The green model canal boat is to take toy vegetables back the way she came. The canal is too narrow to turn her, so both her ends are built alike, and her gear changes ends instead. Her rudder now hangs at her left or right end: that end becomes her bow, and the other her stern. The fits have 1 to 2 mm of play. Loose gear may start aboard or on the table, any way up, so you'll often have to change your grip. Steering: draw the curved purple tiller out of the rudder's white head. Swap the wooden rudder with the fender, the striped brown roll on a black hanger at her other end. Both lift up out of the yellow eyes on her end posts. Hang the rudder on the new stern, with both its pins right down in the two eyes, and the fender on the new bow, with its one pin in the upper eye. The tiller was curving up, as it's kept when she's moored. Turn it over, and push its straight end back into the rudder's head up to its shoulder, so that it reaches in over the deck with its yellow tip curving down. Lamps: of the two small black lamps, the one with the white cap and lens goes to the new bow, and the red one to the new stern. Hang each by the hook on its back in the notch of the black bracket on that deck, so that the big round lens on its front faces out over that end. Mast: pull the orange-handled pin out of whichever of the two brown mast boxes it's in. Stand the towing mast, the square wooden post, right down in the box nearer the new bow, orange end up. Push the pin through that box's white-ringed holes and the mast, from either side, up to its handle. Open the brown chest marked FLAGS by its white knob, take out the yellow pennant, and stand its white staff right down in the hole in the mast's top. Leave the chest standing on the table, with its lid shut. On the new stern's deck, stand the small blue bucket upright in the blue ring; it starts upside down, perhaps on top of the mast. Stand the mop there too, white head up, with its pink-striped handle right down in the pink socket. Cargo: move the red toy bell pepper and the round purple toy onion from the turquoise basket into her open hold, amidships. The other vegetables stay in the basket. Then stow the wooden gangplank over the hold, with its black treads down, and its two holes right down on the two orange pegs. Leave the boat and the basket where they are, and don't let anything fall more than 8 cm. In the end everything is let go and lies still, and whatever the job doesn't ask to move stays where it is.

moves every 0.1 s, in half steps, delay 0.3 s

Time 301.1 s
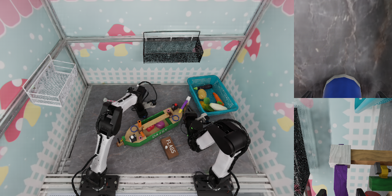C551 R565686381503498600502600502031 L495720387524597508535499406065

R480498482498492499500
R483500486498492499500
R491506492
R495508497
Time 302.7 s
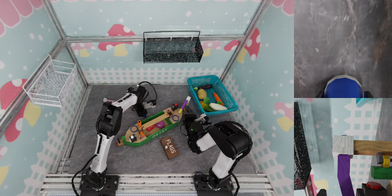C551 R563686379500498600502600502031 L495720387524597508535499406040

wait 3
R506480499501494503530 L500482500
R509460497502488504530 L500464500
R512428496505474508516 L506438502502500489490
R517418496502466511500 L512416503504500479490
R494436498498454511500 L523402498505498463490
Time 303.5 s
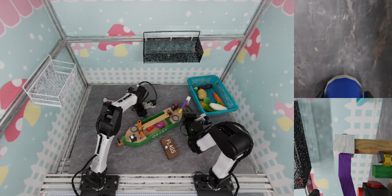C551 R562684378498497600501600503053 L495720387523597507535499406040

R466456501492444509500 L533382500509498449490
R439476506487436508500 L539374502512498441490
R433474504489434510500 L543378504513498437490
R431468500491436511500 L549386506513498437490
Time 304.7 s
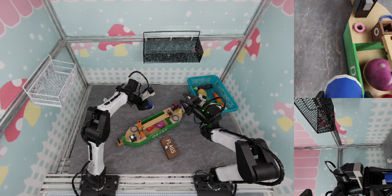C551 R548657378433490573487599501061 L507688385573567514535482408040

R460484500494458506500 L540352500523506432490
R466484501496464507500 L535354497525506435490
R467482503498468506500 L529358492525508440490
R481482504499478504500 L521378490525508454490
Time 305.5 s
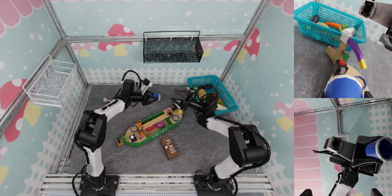C551 R535653377410490542485598491061 L517666387595524520527469409040

R480494516 L508412484522504474490
R482492517 L506422483521504475490
R487492516 L506426483521504478490
R493494514 L505426484521504478490
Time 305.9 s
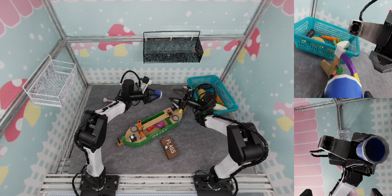C551 R531652378408489538484598490061 L519659386597511520523468408040

R496496517 L503432485520504480490
R496496517 L503440485519502481490
R496496517 L502446487518502483490
R497496515 L502452487519502486490
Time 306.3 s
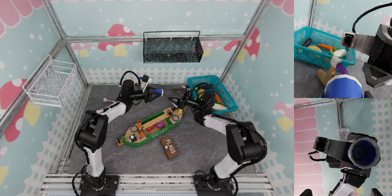C551 R530651378408489537484598491061 L520654386598504520520468408040

R498496513 L499458490517502489490
R500496507 L498466492515500491490
R499496504 L498470492514500493490
R499496502 L498472492516500494490
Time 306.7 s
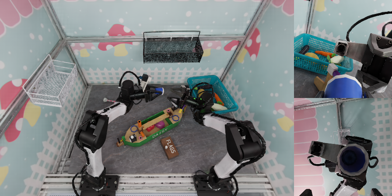C551 R530652379408488537484598490061 L521651385598499520518468407040

L498474492515502495490
L498474492513502494490
L498478492512502496490
L497482493509500497490
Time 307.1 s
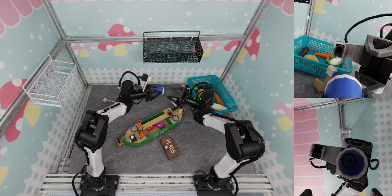C551 R530651380408487538483598491061 L521650385598498519518469407040

L499488494
L498490496
L499490497
L499492497
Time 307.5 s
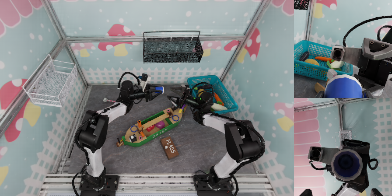C551 R530651380408487538483598491061 L521649384598495519517473405040

L499494497
hold
hold
hold
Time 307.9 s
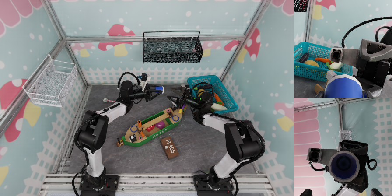C551 R530651380408487538483598491061 L521647384598494519517474405040

L502504501
L501504503
L501504503
L499504502
L499504502
L501504503
R480498509501500496500 L499504502
R464494515 L499504502
R462496518502500494500
R468504520499502494500 L499504502
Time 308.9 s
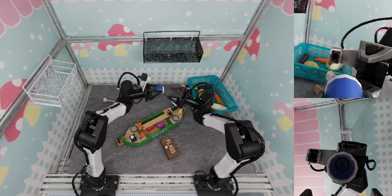C551 R529651380408487538483598491061 L521647384598494519517475405040

R477510521496504495500
R478510519496504495500
R484508513
R488506511
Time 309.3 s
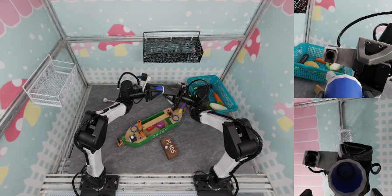C551 R523649382407488536484598492061 L521647384598494519517475405040

R490506512
R487504513
R485504512
R483502511
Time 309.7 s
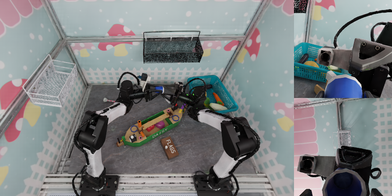C551 R520649383407489536485599492061 L521647384598494519517474405040

R490502508
R496504507
R501506506
R502504504
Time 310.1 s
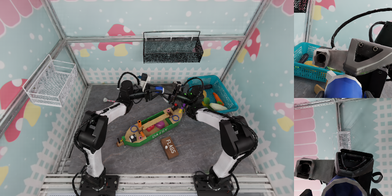C551 R517649384407489536485599491061 L521647384598494519517474405040

R502504504
R502504504
R501502503
hold
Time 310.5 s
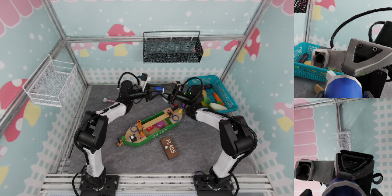C551 R517649385407490537486599491061 L521647384598494519517474405040

hold
R502498501502500501460
R500498500502500501460
R501498498502500501460
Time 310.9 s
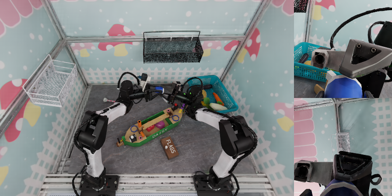C551 R517650385408491537486599491061 L521647384598494519517474405040

R501498498502500501460
R500498500502500501460
hold
hold
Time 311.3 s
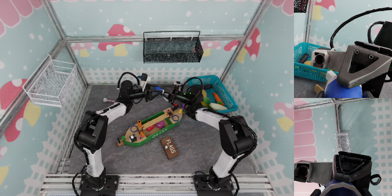C551 R517650385408491537486599491042 L521647384598494519517474405040

hold
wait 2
L502500501497500501516
L502500501497500501516
L502500501497500501514
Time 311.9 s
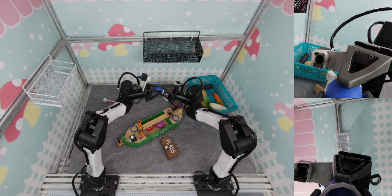C551 R517650385408490537486599491042 L521647384598494519517475405040

hold
hold
L500496500
L500496500
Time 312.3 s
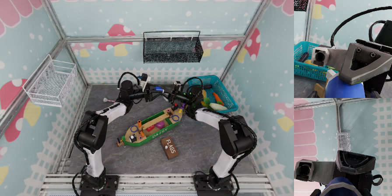C551 R517649385408490537486599493042 L521648384598495519517474405054

L500496500
L500496500
L500496500
L481498497
L460500495503500499500
L439502491501498498500
L423498490501496498500
R501504506500504493490 L434490502491492496500
R501506510504508486490 L450488518481488497500
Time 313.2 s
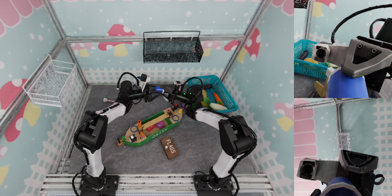C551 R517649385408490537486599492042 L517651384598497520518471406054

R504506517509514475490 L466496530469484496500
R506500520516518468490 L469508540459480497500
R509496515522520459490 L469508547454474497500
R513494509523518453490 L464510555453470496500
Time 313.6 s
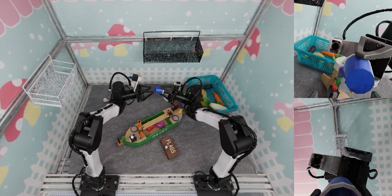C551 R517652387408495540490599491042 L508651387597498525523462410054

R517498499524516449490 L460514555452468497500
R520504494523512446490 L458518554452468497500
R524512485521508442490 L457522551452468497500
R526516479519504441490 L456526550450468496500
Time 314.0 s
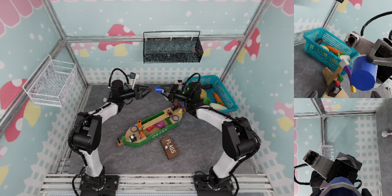C551 R519654390413508548507600496042 L504654393594503535531445422054

R528512468518500440490 L455530547450468496500
R530510462518496440490 L453534546451468494500
R532508454516490439490 L451540542451466494500
R534508451513488439490 L449546541450466496500
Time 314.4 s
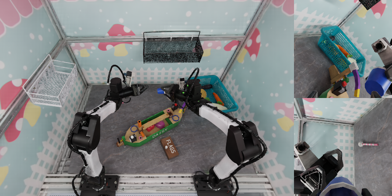C551 R523658390420526554533595502042 L499657400588512546540428443054

R539510444512484441490 L446548539450464496500
R540510438510482440490 L447548537452464497500
R542510432508478441490 L445554533450464496500
R542506427507476442490 L444558531450464496500
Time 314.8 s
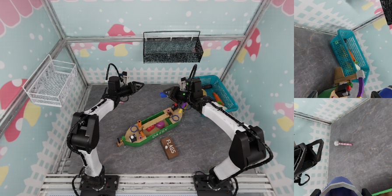C551 R529661385431548554561579508042 L491661407579523557546416471054

R546504425505472444490 L440560526450462496500
R549506422504470446490 L440560523452462497500
R547512428503468447490 L439560517452462497500
R545520431503468447490 L438558515453462496500
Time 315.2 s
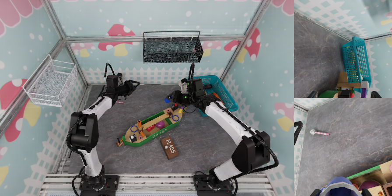C551 R534664379441563551577562514042 L484665410571533562547412494054

R539534447505466448490 L437560509453460496500
R535542461506466451490 L435560505452460497500
R530552476508468455490 L431560503453458498500
R525564488507470457490 L428562501453458498500
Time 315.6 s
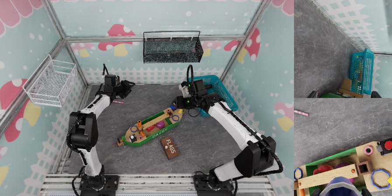C551 R541667371453576545588540525042 L476671413560546566543413521054

R518574495505476463490 L422570502460464500500
R511574505506480468490 L417576506463468502500
R507570512507482474490 L414580508467474503500
R505560515507484478490 L415578506472478503500
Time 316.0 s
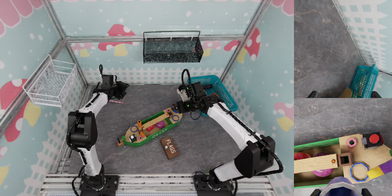C551 R546673369465583543591519538042 L466677413548558566536419546054

R502552516509486482490 L417574506475482502500
R501550513508486484490 L423570505477484502500
R500550507506488487490 L426568504479486503500
R498548506505490489490 L425568499479486503500
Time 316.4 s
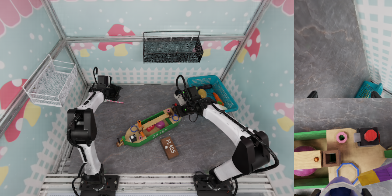C551 R547683371473586543589506544042 L453687415539568563529427562054

R498540503504492491490 L437560497482490502500
R502538501503494492490 L435562493482490502500
R504536501502496494490 L438560493482492502500
R506532499 L452552493484494502500
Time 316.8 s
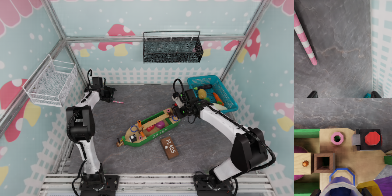C551 R547689373476586545587500548042 L441695416533573560523432570054

R509530497497500493490 L458550492484496502500
R513530494494500494490 L464546489486498500500
R514530493494502494490 L466546490487498501500
R514530493493502493490 L474540488487498501500
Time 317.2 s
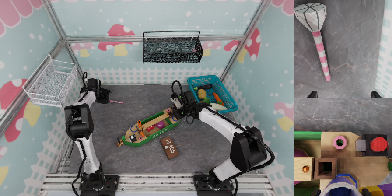C551 R546690374474585547586498551042 L431701416530576557518437575054

R514530490493500493490 L480540490488500500500
R515530488493500493490 L486538493490500501500
R513528487493502493490 L484538495490500501500
R513528487490502493490 L484538492490500501500
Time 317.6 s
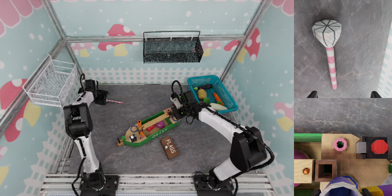C551 R545690374474584548586498551042 L427704416529578555516439578054

R513528487490502493490 L491536496492500502500
R513528487490502493490 L497536498492500502500
R513528487490502493490 L502536501493502500500
R513528487490502493490 L499532502494502501500
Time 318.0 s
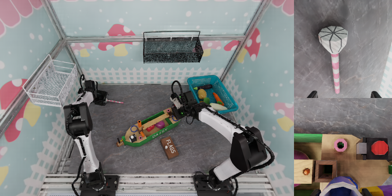C551 R545690374474584548586498551042 L425707416528579554515440579054

R513528487490502493490 L497526501
R513528487490502493490 L498520499
R513528487490502493490 L498518499
R513528487490502493490 L498518499
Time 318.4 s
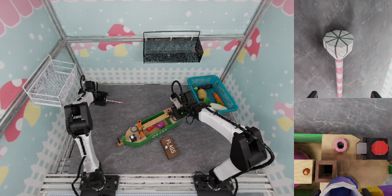C551 R545690374474584548586497552042 L425709416528580553515442580054

R513528487490502493490 L497518501
R513528487490502493490 L497512501
R513528487490502493490 L498506499
R513528487490502493490
R513528487490502493490
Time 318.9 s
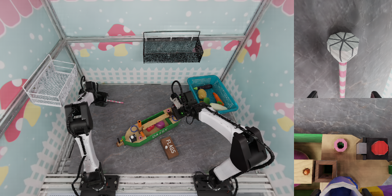C551 R545690374474584548586497552042 L425711416528581552515443581054

R513528487490502493490
R513528487490502493490
R513528487490502493490
R508514491493502496490
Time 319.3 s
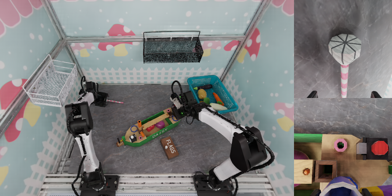C551 R545690374474584548586497552042 L425712416528581552516443581054

R502500497498500499490
R501486498
R501470498
R501454498
R500440500
R496442502
R491448506508498505490
R491458503507498507490
R490458505507498507490
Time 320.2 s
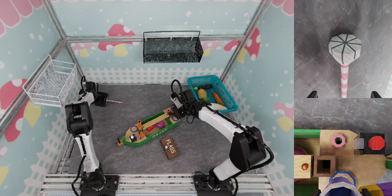C551 R546689373477586545586496551042 L425712416528581552516443581054

R490458505507498507490
R488458507509498508490
R488460507509498508490
R490466505507498507490
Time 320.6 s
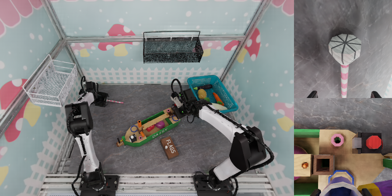C551 R547688373478587545586496551042 L425712416528581552516443581054

R492470505507498507490
R496478502506498506490
R497490498
R494500498
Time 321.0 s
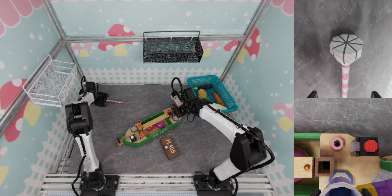C551 R546685374477585547586496550042 L425712416528581551516443581054

R496504499
R497504501
R499504502
R500504500
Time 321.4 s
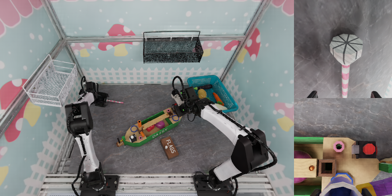C551 R546682374475584548586497551042 L425712416528581551516443581054

R500504500
R500504500
R502504501
R502504501
R500504500
R506520499497502498490
R510534495493504496490
R513548492492504495490
